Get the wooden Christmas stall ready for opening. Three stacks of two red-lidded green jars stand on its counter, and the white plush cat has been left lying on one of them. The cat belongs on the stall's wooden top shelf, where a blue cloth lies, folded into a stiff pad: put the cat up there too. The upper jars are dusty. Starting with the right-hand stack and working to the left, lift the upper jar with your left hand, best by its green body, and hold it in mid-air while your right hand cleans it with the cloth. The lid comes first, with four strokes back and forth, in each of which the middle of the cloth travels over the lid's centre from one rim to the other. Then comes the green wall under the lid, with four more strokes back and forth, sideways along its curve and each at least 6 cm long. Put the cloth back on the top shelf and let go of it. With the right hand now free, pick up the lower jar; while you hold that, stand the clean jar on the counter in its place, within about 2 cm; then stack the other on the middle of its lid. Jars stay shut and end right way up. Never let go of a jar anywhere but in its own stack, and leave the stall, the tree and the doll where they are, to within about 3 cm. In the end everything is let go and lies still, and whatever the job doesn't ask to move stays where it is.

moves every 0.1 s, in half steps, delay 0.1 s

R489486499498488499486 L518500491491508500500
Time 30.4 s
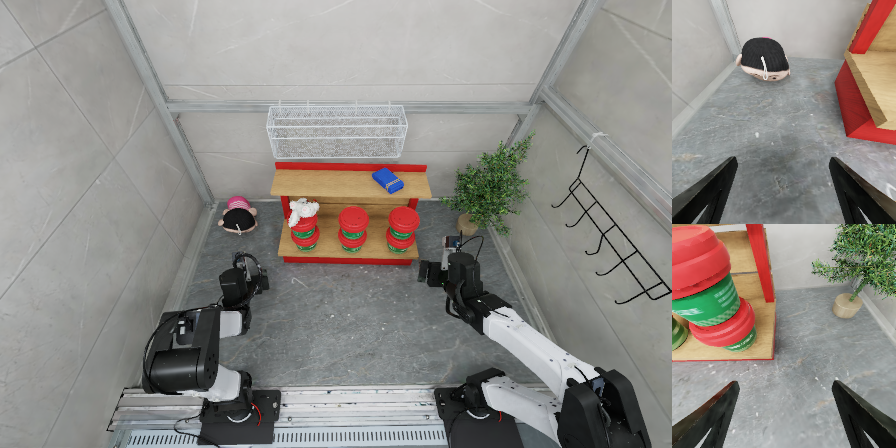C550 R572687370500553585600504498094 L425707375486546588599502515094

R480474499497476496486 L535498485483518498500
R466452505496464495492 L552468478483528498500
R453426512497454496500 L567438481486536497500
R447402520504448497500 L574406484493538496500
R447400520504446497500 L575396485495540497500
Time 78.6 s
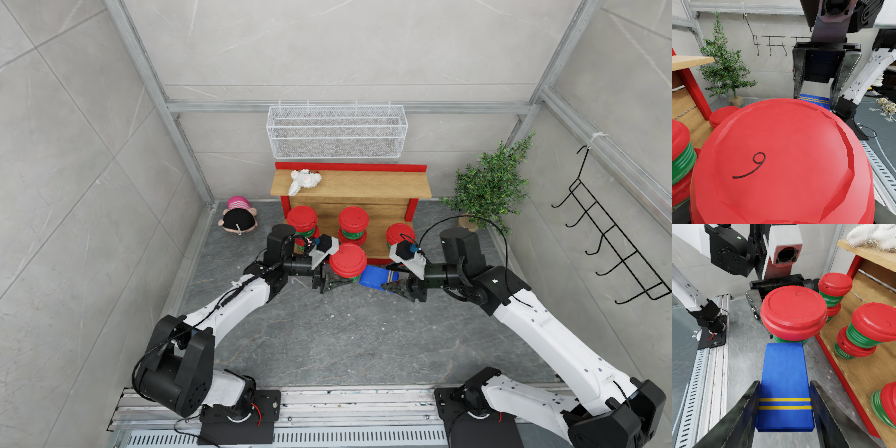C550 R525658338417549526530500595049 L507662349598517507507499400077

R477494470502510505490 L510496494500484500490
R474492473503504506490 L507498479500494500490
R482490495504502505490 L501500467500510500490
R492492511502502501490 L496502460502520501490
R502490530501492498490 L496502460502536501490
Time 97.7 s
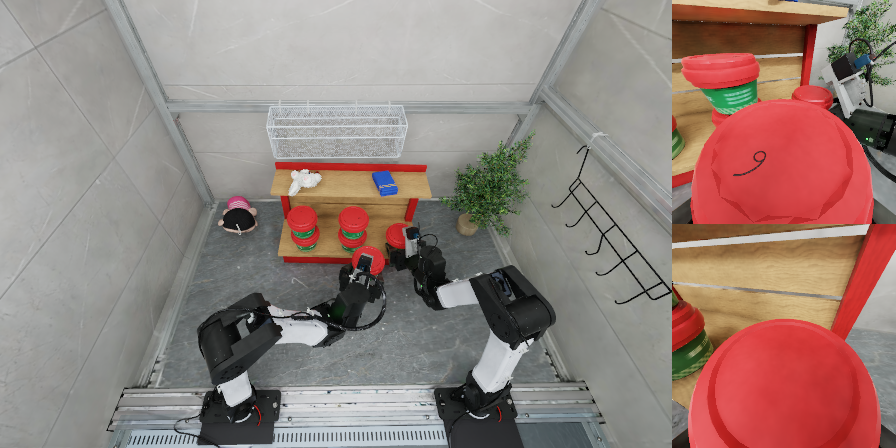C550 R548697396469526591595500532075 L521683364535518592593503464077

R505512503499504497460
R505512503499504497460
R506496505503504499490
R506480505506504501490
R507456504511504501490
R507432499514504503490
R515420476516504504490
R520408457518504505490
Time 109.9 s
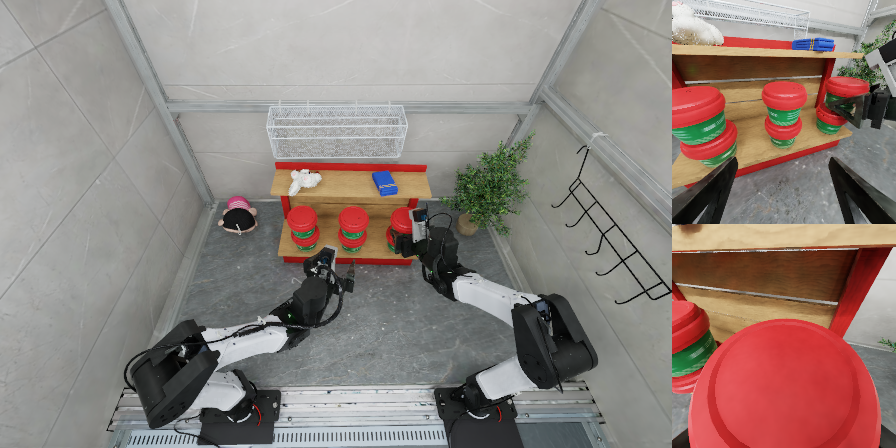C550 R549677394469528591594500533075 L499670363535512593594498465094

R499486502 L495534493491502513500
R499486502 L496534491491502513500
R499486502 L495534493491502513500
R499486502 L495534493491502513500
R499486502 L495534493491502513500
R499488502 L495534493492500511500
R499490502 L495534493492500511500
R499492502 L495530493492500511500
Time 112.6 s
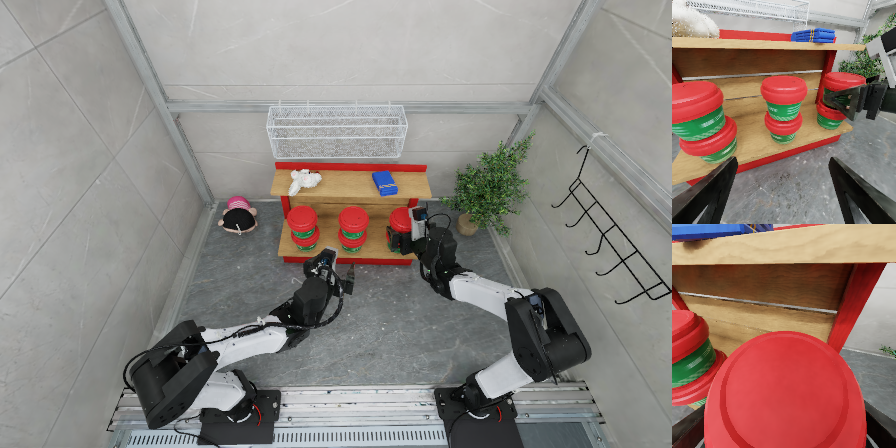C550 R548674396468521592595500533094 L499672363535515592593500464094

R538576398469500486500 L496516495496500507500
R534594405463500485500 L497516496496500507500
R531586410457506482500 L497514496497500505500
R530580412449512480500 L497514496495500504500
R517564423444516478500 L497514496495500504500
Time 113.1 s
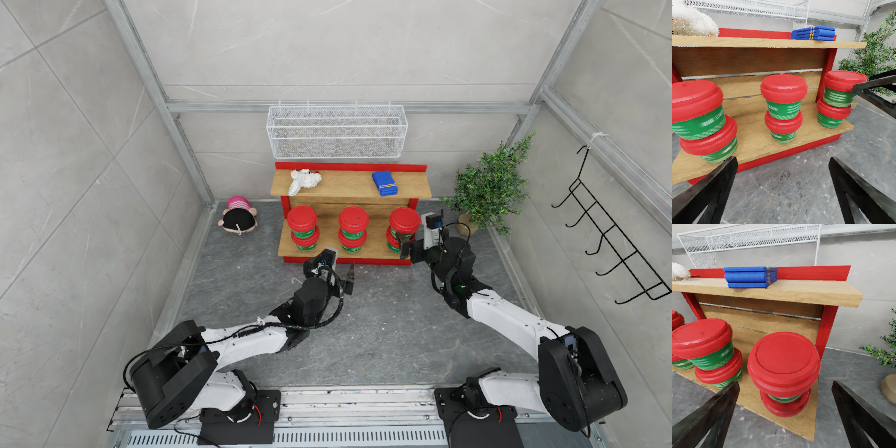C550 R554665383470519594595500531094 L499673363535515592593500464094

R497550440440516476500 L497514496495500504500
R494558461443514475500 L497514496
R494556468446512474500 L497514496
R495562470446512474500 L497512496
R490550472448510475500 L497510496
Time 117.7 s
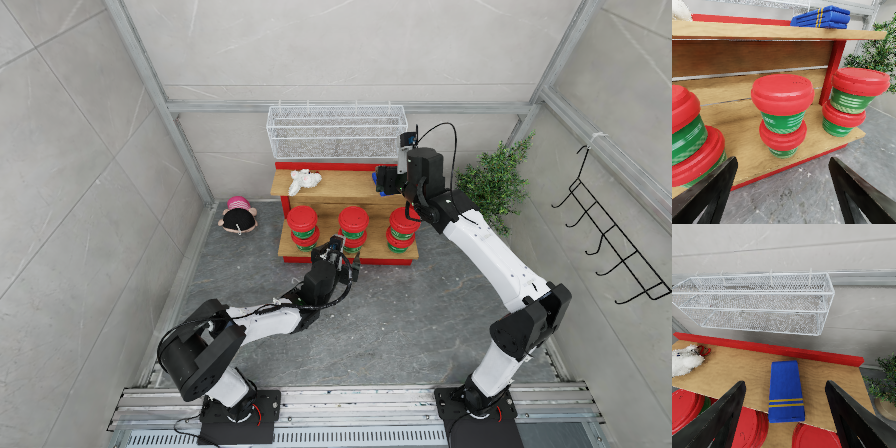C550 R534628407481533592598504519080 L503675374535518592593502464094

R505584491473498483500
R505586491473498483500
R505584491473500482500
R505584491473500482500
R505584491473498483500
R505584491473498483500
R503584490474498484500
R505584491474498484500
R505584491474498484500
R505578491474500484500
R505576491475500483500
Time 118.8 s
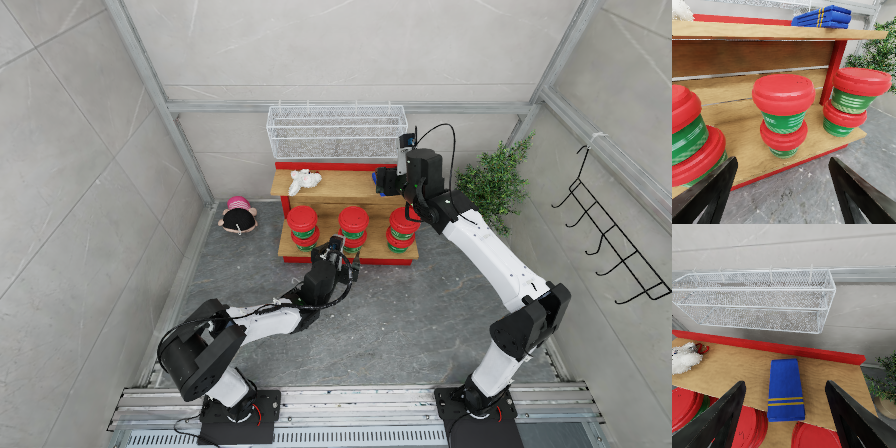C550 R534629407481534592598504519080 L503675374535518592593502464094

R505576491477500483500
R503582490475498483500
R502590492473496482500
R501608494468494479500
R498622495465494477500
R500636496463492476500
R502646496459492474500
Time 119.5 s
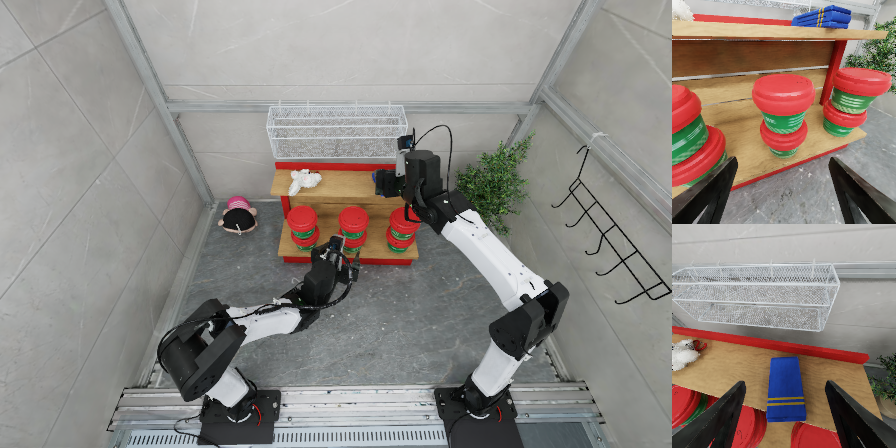C550 R534632407481536591598503520080 L503675374535518592593502464094

R503638499463494476500
R502620501470496480500
R503608495472496481500
R505596491474496484500
R505580491476498485460
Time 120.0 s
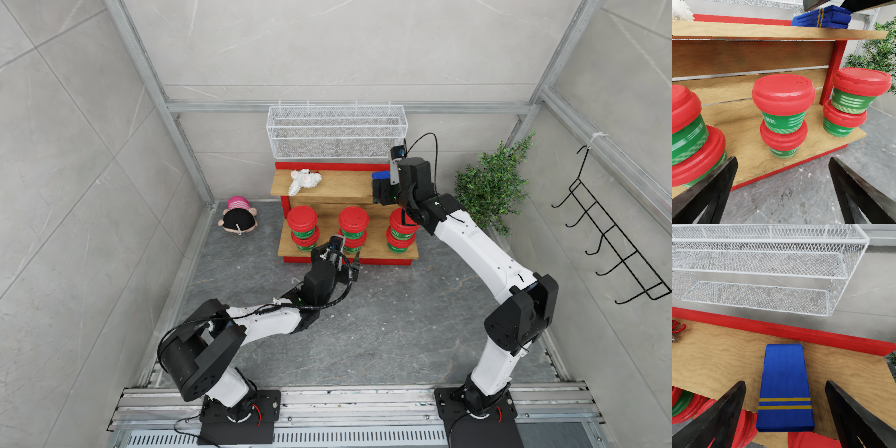C550 R533643409481544588598500522080 L503675374535518592593502464094

R506576489478498486460
R506572488478498486460
R506572488478498486460
R507568486478498486460 L503498506
R507564483476498485460 L509498514500504500500
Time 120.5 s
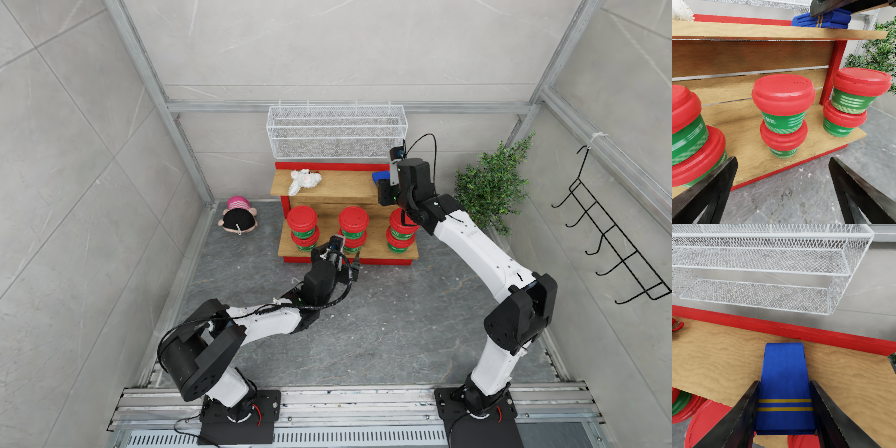C550 R533643409481544588598500522049 L503675374535518592593502464094

R507542470476496485490 L518500534
R508520459476492485490 L526506554497504501500
R506506437480480487490 L530510572
R505496421482468491490 L532510577496504503500
R506508424482470491490 L522510552496506503500
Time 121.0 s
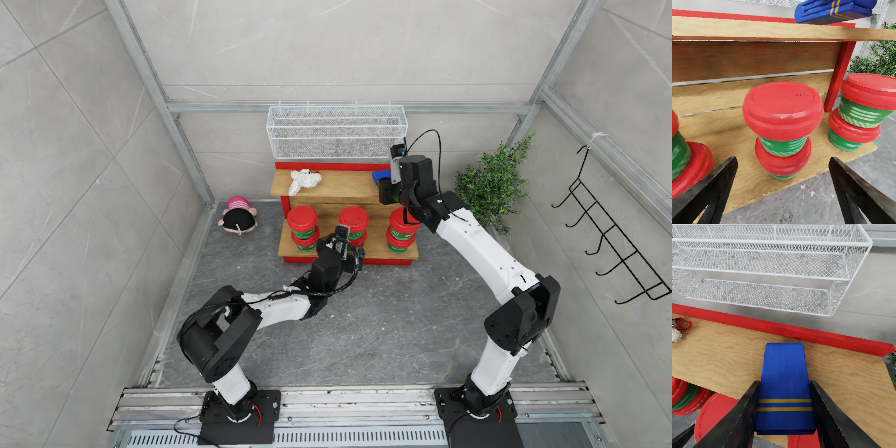C550 R533639406476545586596500527049 L508675386534517593594501465094

R512510412484466492490 L518510539496506503500
R514522408483464489490 L514512530495504504500
R513534405481464488490 L514512534495504504500
R509536421482470491490 L508516527494504503500
R511534431484476492490 L505516516494504503500
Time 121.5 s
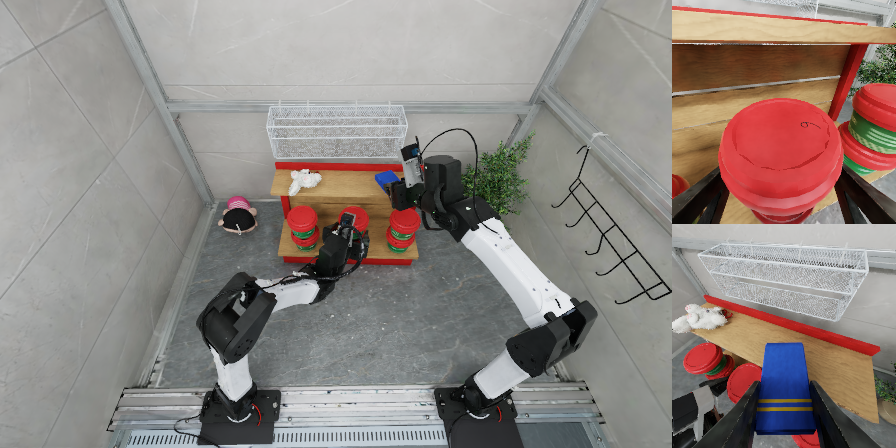C550 R535632395462542582591500542049 L511674393534516593594501465094

R512538443482480491490 L503516511495502502500
R515540449483486489490 L507514508
R516540452482488491490 L504514509
R515544454482490491490 L503512508
R515546458482490491490 L501512507
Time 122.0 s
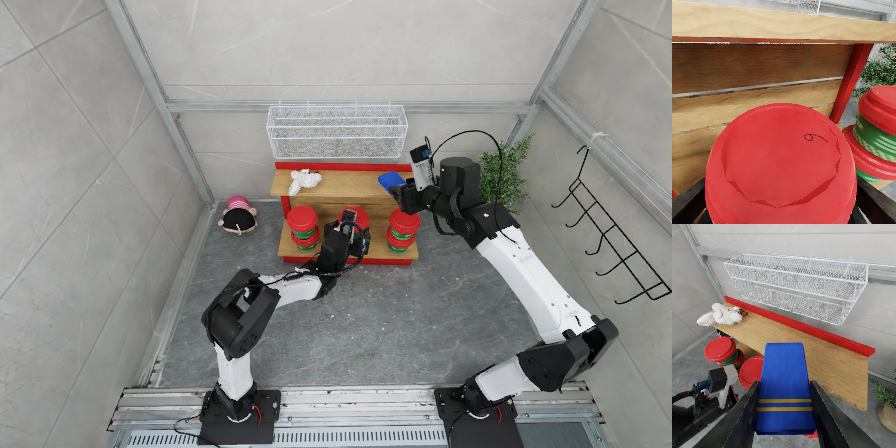C550 R537627389455539580587500549049 L511674396534516593594501465094

R513546466482494491490 L500512504
R512544472484496492490 L499514502
R515542476484500492490 L499516502
R512542477484500492490 L499516502
R511544479484500492490 L499514502
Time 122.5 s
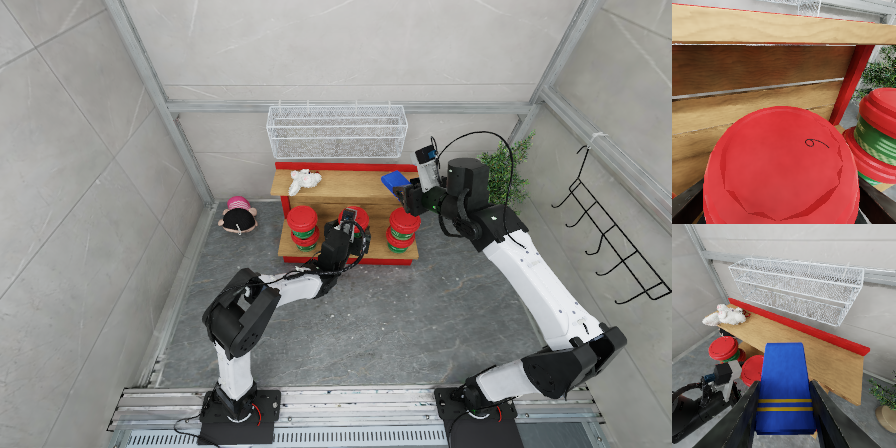C550 R539626387453537580586500550049 L512674396534516593594501466094

R508546480484498492490 L499514502
R508546480482498491490 L500514500
R508548480482498491490 L500514500
R507546481482498491490 L500516500
R507546481482498491490 L500516500
R507546481484498492490 L500514500
R507546481482498491490 L500514500
R506546480482498491490 L500514500
R506546480482498491490 L500514500
R506546480482498491490 L500514500
R506546480484498492490 L500512500
R506546480484498492490 L500510500
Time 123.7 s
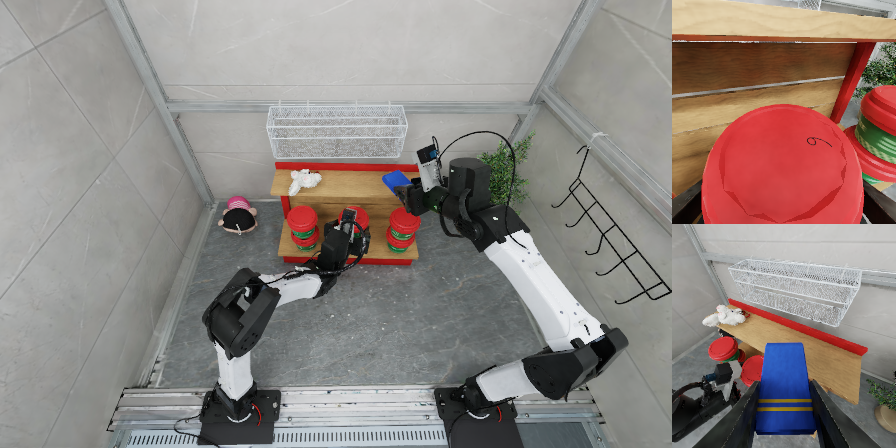C550 R539625387454537580587500550049 L511674396534517592594501465094

R506546480484498492490 L502508501
R506542480484498492490 L500504500
R506542480484498492490
R505538482486498493490
R503534486488498494490
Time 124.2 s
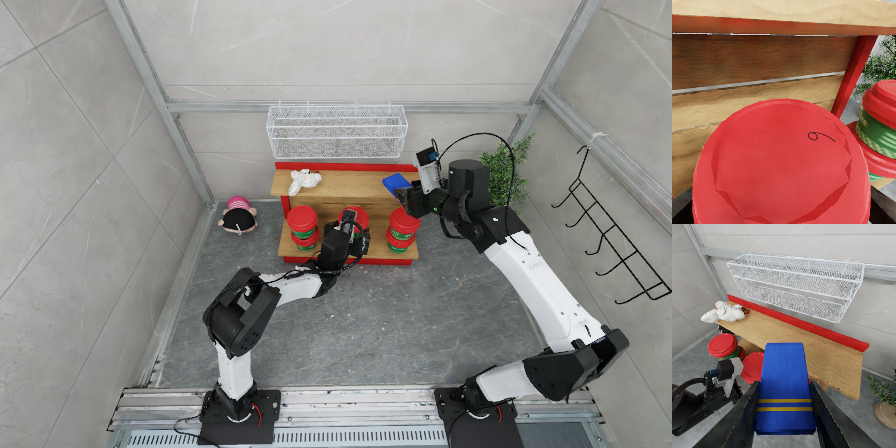C550 R539627386454539579587500550049 L512676396535519592593502464094

R503532486488498494490
R504530488489498494490
R504530488489498494490
R504530488489498494490
R504528488489498494490
R504528488489498494490
R504528488489498494490
R504528488489498494490 L500500500500500500460
R504528488489498494490 L500500500500500500460
R500526482489494494490 L500498500500500500460
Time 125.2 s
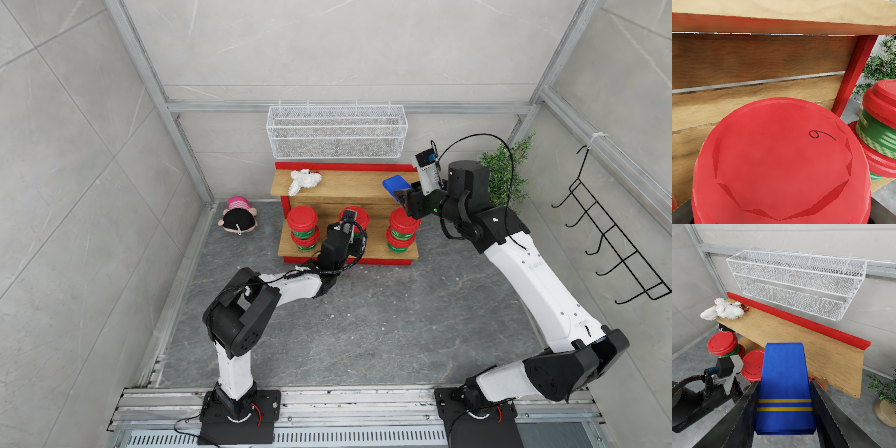C550 R539628385454541579586500551049 L512676396535519592593502464076

R499522477491490495490 L500496500503500499460
R503518452492480498490 L498470499506500497460
R510516429494470499490 L498446499511498492490
R510510429496470500490 L498438499514498491490
R513506423496468503490 L497426489514502490490
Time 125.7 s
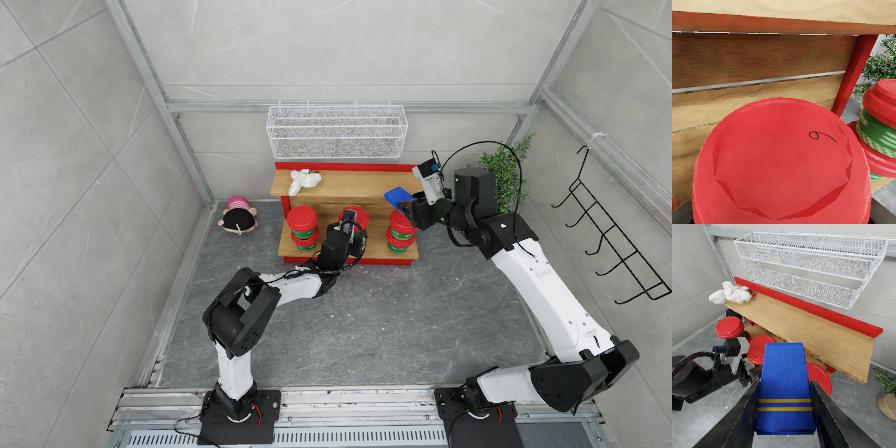C550 R543632377447546572581501559049 L512676396535519592593502464076

R516508422495468502490 L498414478517506489490
R524518415493466501490 L498404470519508485490
R516518431493472501490 L498402470522508484490
R512516425493470501490 L496398455523510483490
R514518422492468503490 L496398439524514483490
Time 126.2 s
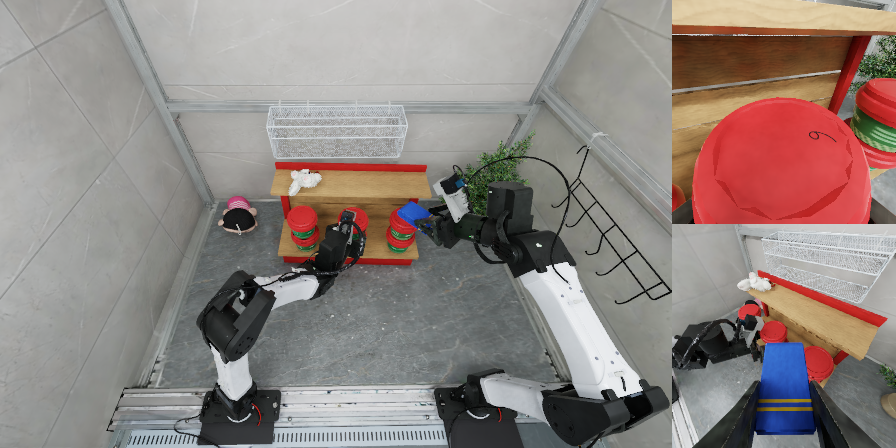C550 R549632363437545564572502570049 L511674393537520591592501462076

R521520412492466503490 L491398426524518485490
R528514408495468502490 L489398418524520485490
R525508405496468503490 L493400410524524485490
R523506408496468503490 L494408409523524487490
R511508431496480503490 L501420403520530488490
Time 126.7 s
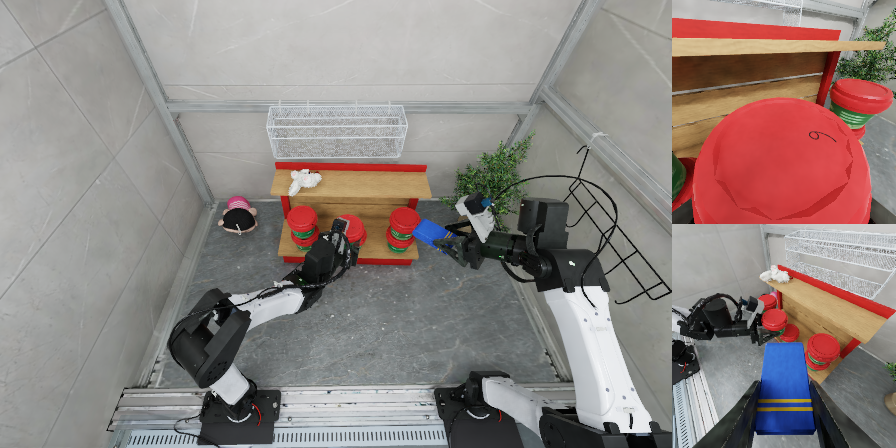C550 R558632349430545555562501578049 L506670380546519587588500453076

R496506455497490501490 L509428401519536490490
R487502473 L514434413518534491490
R459506474499494502490 L519438411516536490490
R435514477496492503490 L525442409516538490490
R429516481496494503490 L523446413515538492490
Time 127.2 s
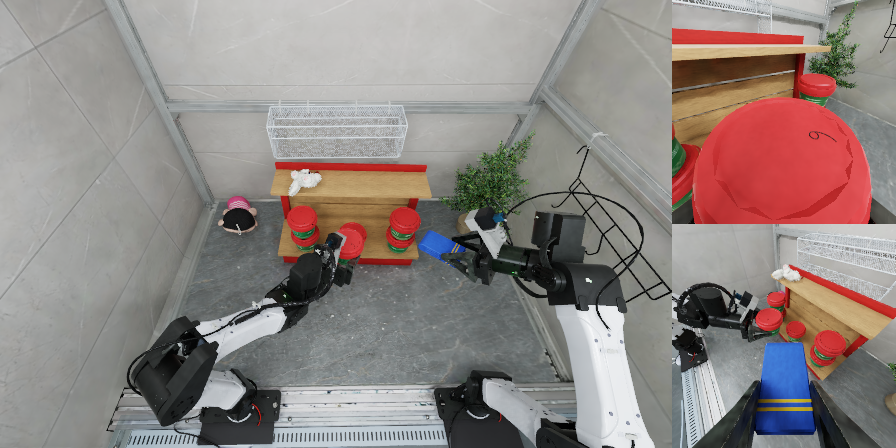C550 R555632341427544552558499582049 L506668366559520578580499439076

R435508486498496504490 L520444418516534490490
R441508492498498504490 L518442426516530490490
R443510493498496504490 L515442433515526488490
R457508500 L514444447515522488490
R467506503498500504490 L510444463517514489490
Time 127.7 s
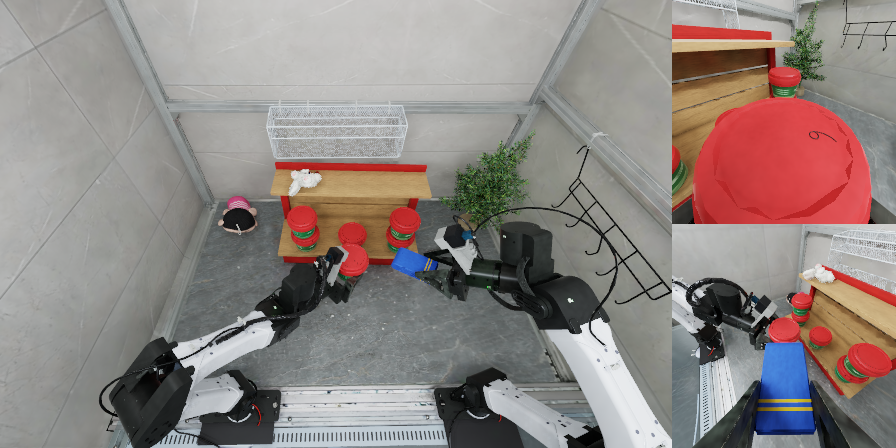C550 R541635333421543543547499588049 L508668353572522566568498427076

R470504500499500502490 L507448474517510489490
R472506497497496501490 L505446478517508489490
R473508495497496501490 L503444481518506487490
R479506501497498501490 L504442484519506485490
R479508501496498503490 L504440484519506485490
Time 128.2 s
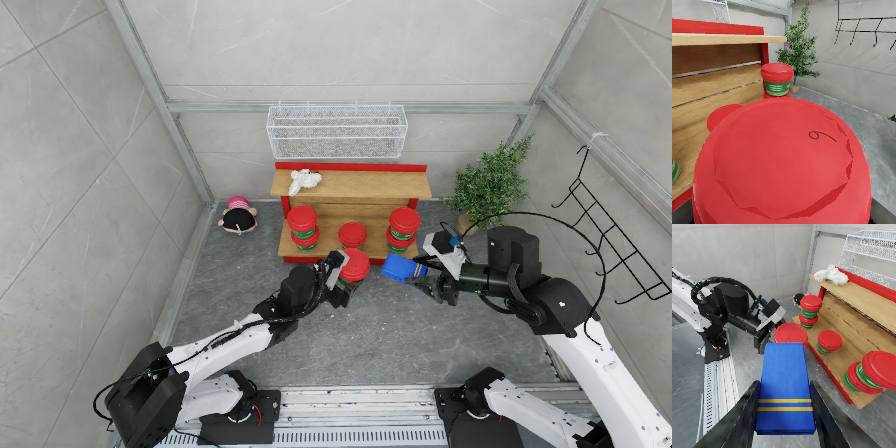C550 R535636331419543539543498590049 L508669351573524563566498425076

R485504503 L506440485519506485490
R484506501495498502490 L505436487519504485490
R485506499496498500490 L505436487519504485490
R484506496496496500490 L505436487519504485490
R487506500 L505436487522504484490
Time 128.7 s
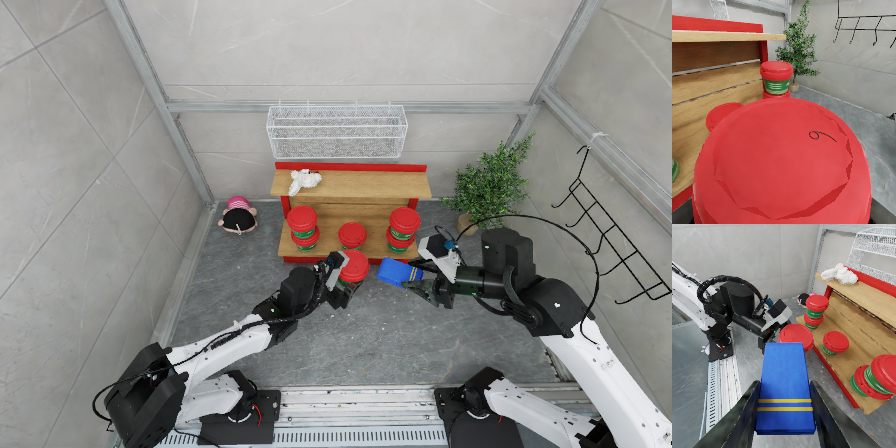C550 R533637329418544536540499592049 L508670350574525563565498424076

R491506504 L506434488522504484490
R493506505 L506434489522504484490
R494506508 L506434489522504484490
R494506508 L505434491522504484490
R493504505 L506434489522504484490
R493506505 L506434489522504484490
R494506508 L506434489522504484490
R494506508 L506434489522504484490
R494506508 L505434491520504483490
R494506508 L504436493520504483490
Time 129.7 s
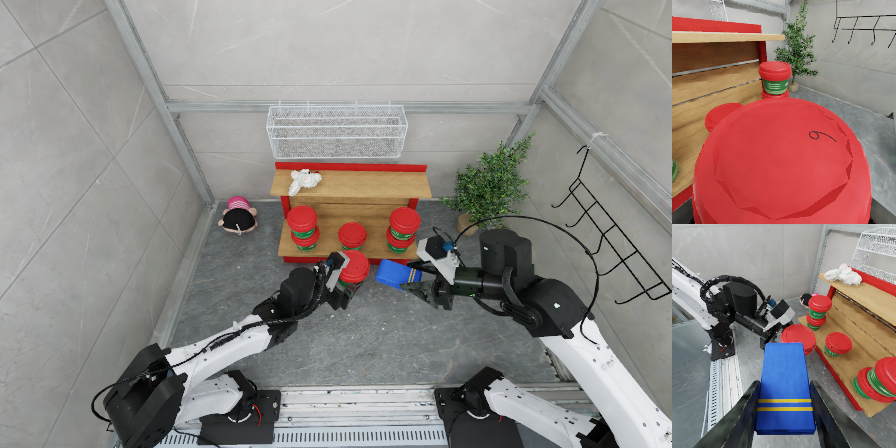C550 R532637328417544535539499592049 L508669350574524563565498424076

R494506508 L505448496516502486490
R494506508 L504460497513502489490
R495504506 L504464497512502490490
R495502504 L503464499512502490490
L503464499512502490490
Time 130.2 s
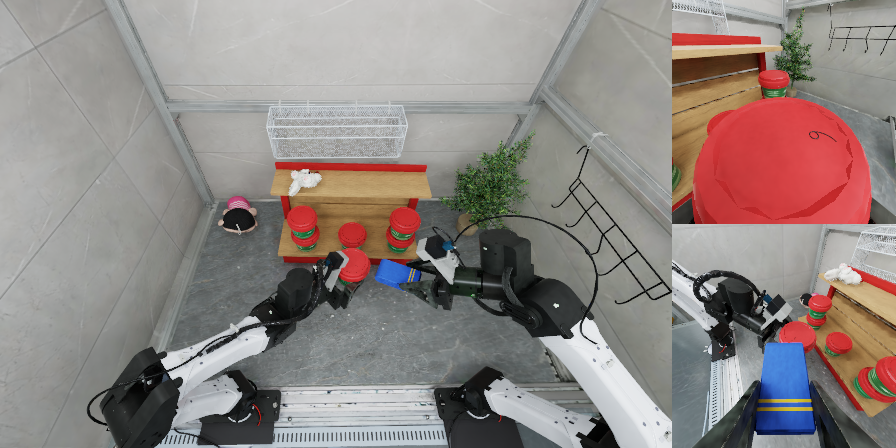C550 R532637328417544535539500592049 L509666349575521563564499423076

L503464499512502490490
L503464499512500490490
L503464499512500490490
L503464499512500490490
L503464499512500490490
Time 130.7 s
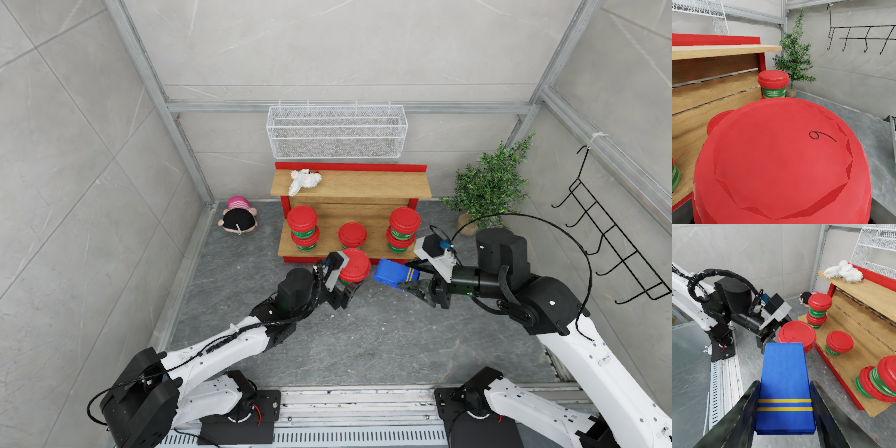C550 R532638329418544535540501592049 L509666349575521563564499423076

L503464499510500489490
L502466501510500489490
L501474503509500491490
L501482503505500494490
L499486502505500496490
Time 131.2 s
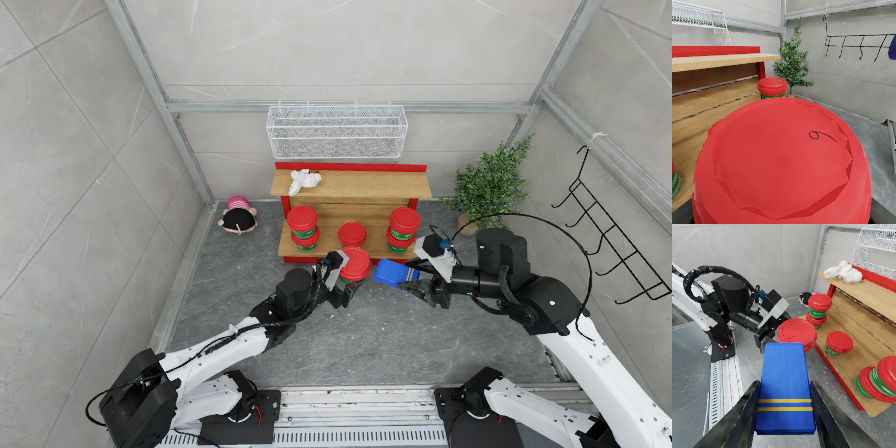C550 R532638329417544535540501592049 L509663349576516563564500423076

L499490502
L499490502
R489502517500504500490 L499490502
R477504535502506501490 L499490502
R454506546504506502490 L499490502
R437508551505506503490 L499492502
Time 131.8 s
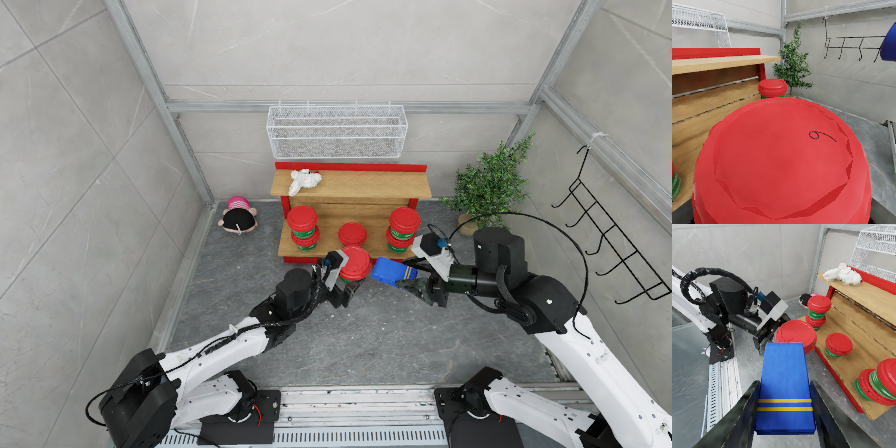C550 R529638332418544536540500592049 L509663349576515563564500423076

R435522543502502501490 L499494502
R445532537500502500490
R469546520494504495490
R487562507488502489490
R500556500486502488490 L501496498
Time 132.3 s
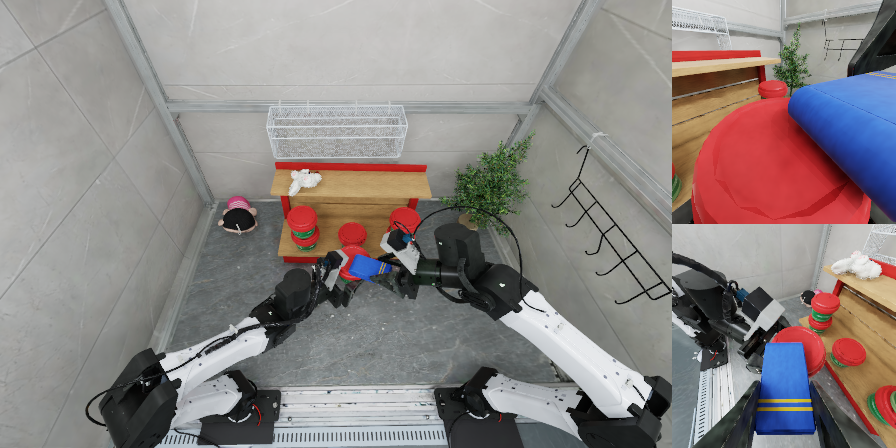C550 R518645337418546534539501592050 L509663349576515563564500423076

R502550505486502488490 L503490499
R501546512485504485490 L504482502
R489544530486504488490 L503480504505500496490
R479540548486504488490 L503476504505500494490
R468538562486504488490 L504472502506500492490
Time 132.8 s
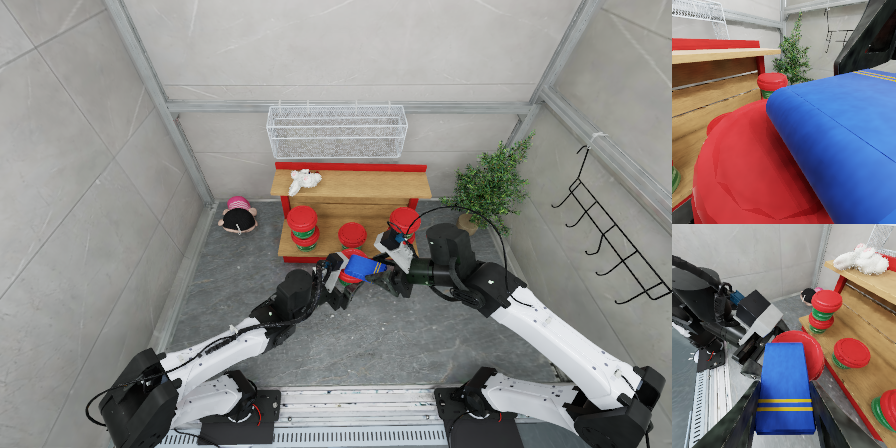C550 R515648341418547533539502592050 L509666348576520563564500423076

R460538567486502488490 L505468503509500491490
R472536553488502489490 L505464503509500491490
R472538553488502489490 L504464505509500491490
R470540557486504488490 L504462505512500490490
R474538550487504486490 L504460505512500490490
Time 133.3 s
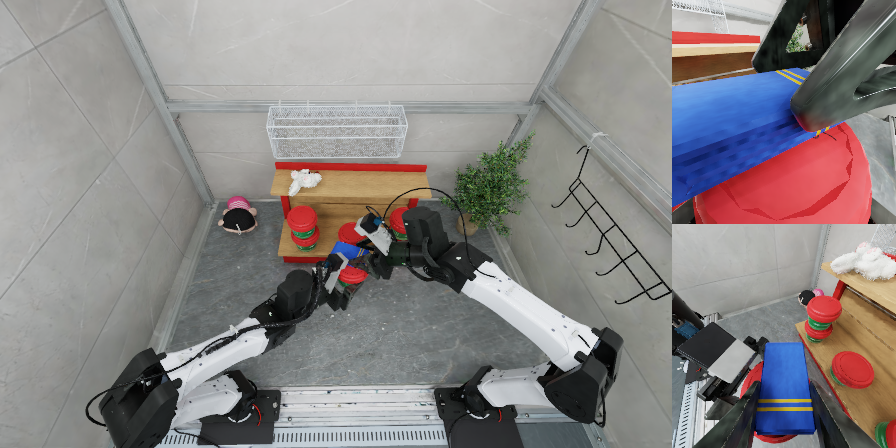C550 R506650352419548532538503592049 L508667348575521563564499423076

R475542548489504487490 L504460505512500490490
R477542544489504487490 L504460505512500490490
R489540526489504487490 L504458505512502490490
R502540505489504487490 L504458505514500491490
R531542471488504485490 L507458504514502491490
